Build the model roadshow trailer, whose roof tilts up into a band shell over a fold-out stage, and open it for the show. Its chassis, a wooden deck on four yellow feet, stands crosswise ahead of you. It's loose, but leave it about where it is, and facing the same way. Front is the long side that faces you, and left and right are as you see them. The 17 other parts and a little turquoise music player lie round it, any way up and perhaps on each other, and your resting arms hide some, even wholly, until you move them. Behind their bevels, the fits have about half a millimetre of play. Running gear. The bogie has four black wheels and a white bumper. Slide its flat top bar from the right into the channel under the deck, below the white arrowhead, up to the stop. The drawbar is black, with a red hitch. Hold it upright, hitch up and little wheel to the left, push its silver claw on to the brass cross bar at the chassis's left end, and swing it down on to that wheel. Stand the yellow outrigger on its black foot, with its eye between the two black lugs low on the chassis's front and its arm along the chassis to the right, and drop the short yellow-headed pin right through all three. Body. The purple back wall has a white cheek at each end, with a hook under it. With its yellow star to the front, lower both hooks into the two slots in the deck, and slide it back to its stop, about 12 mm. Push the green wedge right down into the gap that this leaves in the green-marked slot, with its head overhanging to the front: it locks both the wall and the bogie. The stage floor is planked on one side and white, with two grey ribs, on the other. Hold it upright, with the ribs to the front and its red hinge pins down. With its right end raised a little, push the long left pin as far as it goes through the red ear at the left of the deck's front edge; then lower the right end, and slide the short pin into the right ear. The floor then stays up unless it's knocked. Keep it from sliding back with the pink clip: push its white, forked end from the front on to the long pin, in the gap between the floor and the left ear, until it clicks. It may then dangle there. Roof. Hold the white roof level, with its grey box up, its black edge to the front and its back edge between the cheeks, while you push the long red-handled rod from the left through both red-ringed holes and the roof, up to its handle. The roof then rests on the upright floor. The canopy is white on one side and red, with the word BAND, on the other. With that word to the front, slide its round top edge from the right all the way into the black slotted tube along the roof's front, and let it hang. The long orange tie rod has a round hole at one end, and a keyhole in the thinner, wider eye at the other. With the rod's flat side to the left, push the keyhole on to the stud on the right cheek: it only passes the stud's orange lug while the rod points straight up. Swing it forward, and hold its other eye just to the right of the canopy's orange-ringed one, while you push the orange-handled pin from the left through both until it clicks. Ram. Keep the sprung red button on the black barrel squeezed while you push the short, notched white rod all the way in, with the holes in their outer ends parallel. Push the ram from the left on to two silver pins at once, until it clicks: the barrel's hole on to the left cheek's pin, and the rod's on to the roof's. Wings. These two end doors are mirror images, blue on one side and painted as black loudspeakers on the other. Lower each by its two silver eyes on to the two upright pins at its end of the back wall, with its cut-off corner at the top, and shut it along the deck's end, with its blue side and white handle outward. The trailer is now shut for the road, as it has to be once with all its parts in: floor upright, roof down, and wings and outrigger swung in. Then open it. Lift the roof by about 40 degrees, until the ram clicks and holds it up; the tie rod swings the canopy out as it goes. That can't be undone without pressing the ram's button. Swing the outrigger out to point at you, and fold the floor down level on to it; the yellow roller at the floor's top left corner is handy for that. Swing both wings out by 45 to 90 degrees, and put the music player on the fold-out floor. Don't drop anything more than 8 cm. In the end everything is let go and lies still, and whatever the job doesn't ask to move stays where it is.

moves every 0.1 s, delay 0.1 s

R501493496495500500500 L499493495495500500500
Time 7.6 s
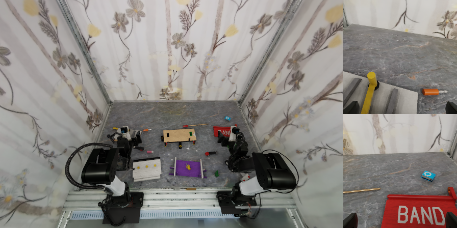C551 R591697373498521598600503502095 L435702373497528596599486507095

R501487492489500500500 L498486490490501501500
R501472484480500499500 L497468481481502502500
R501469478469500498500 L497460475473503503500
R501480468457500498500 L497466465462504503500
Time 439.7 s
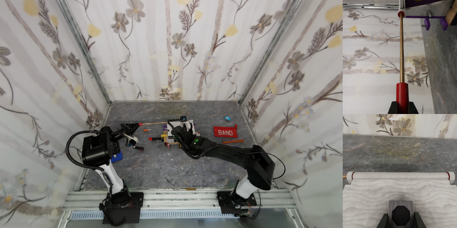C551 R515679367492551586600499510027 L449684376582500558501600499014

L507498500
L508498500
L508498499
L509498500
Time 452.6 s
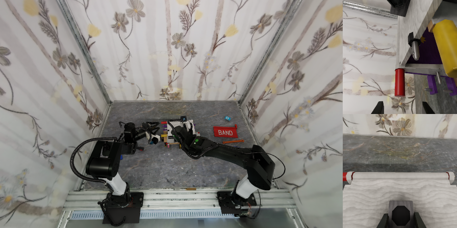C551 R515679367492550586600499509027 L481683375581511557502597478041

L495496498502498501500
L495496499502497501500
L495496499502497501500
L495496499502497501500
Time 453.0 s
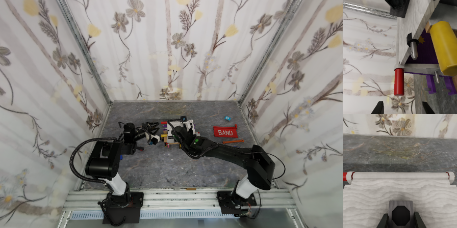C551 R515679367492551586600499509027 L481683374582511556502597478041

L495496499502497501500
L495496499502497501500
L495496500502496501500
L495497500501496501500
L496499502501497500500
L496501502500497500500
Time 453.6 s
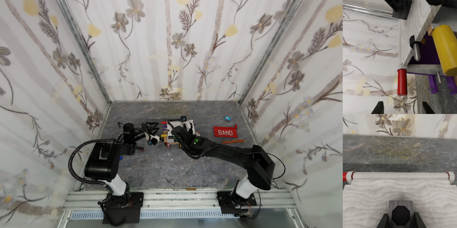C551 R515679367492551586600499509027 L481682373582511556502598479041

L496501503500497500500
L496501503500497500500
L497501503500497500500
L497501503500497500500
L497501503500497500500
L497501503500497500500
L497501503500497500500
L497501502
L498500502
L498500501
L499499501
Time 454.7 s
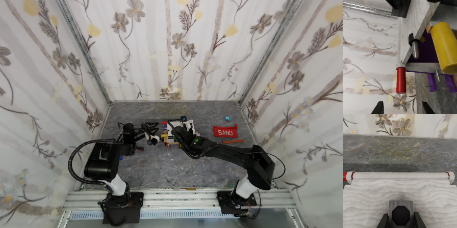C551 R515679367492551586600499509027 L480683373581511557502598479041

hold
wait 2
R500500501500500499529
R500500500500500499529
R500498499500501500520
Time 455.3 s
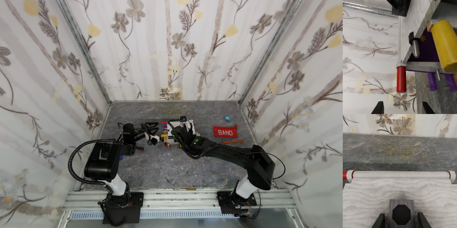C551 R515680366492552585599498510054 L480683374581511558502598479041

R500495499
R500490496502501501500
R500488492
R501483484
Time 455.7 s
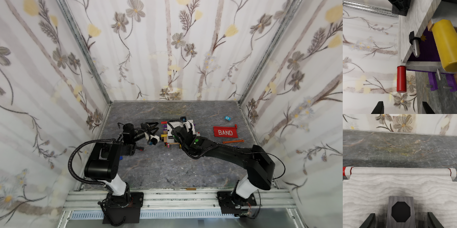C551 R515681365492553584599498511055 L480682374581511558502598479041

R502478477503501502500
R504478479503502502500
R507479486504503502500
R509480493505505502500
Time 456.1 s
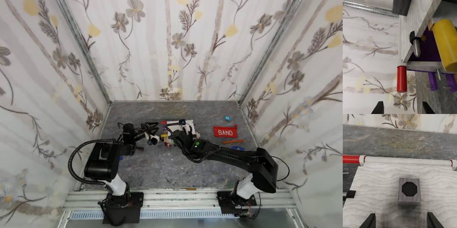C551 R514679359489555583599498514055 L480682374581511558502598479041

R509481495505505502500
R506481497505505502500
R506481500506505503500
R505481503506505503500
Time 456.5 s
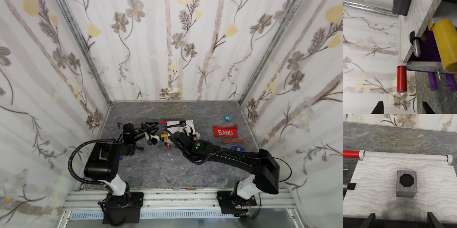C551 R515678356490556583599497514055 L480682374581511558502598479041

R505481503506504504500
R504481503506504504500
R504481503506504504500
R504481503506504504500
R504481503506504504500
R504481503506504504500
R503483503505504503500
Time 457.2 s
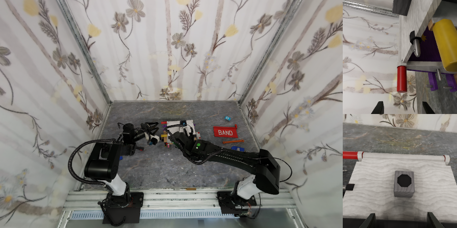C551 R515678356491555583599497513055 L480682374581511558502598479041

R502485503505503503500
R501486503504503503500
R501486503505502503500
R501486503505502503500
R501486503505502503500
R501486503505502503500
R501486503504502503500
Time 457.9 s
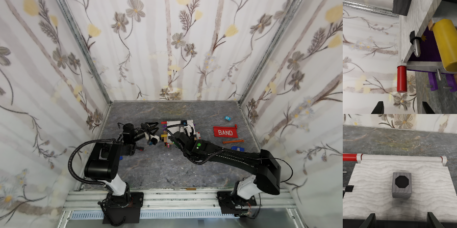C551 R516677356492554584599497511055 L480682374581511558502598479041

R500488502504502503500
R499492502503502502500
R498494502502501501500
R498494502
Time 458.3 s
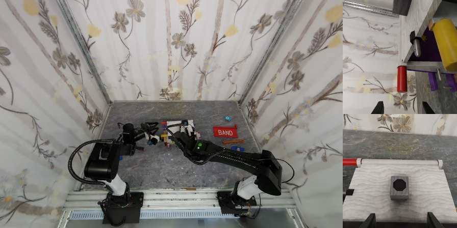C551 R517675357492552585599498510055 L480682374581511558502598479041

R498494502
R498495502
R498494502
R498495502
R498495502
R515486511497502501500 L496500497492498498500
R532478519492503501500 L493500493484495496500
R554480527488503502494 L487501488473492493500
R567486528485502502494 L483505485464489491500
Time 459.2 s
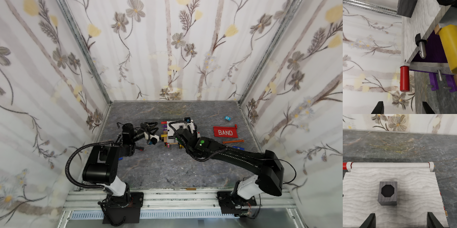C551 R526671362497556583600500504053 L479679372579512560506596472041

R570502523482499500495 L480512484457488489500
R567514519480496498500 L480518483452487488500
R563522518479494498500 L480520482450487488500
R562522518480492499500 L481516483450487487500
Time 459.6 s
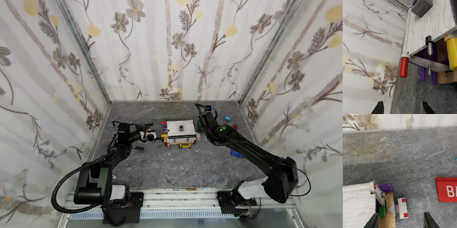C551 R553671372504568573600500495048 L472679367573527562521578441041

R560521518481492501500 L481511482451487487500
R558520521482492502500 L481511479451487487500
R556522523483491502500 L482511476451488487500
R556526524483491502500 L484510473451488486500
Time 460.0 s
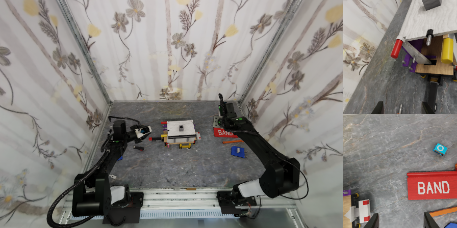C551 R579677380506580560600499492048 L465680363568545558539545420041

R557528523483492502494 L488507473456490486500
R557529524484493503494 L492506474460492487500
R557531524485493503500 L498506479471496489500
R558534523485494503500 L502505485481499492500
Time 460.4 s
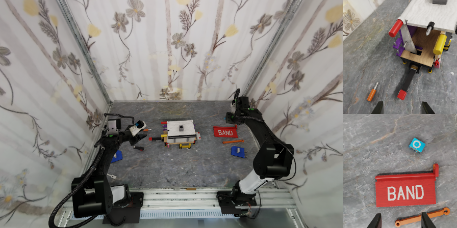C551 R599684387507587548599497490042 L460680358566556550551515415041

R556541522485494503500 L504504490489501494500
R553547521486494503500 L505500494493502495500
R537552516488494504495 L504498497496503495500
R523555512491494504495 L504497499497503496500
